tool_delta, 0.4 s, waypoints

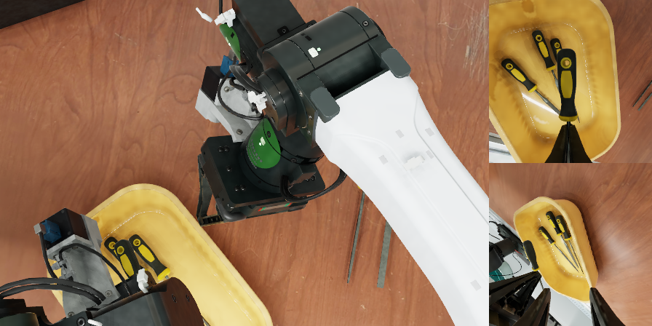R -21 618 134, -44 85 -29, 82 51 25, 41. L -98 645 43, 18 94 29, 86 -29 43, 3. Camera 756, 0 96 28, 100 0 0

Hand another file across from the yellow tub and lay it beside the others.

R501452523504501499501 L499509497475498516497
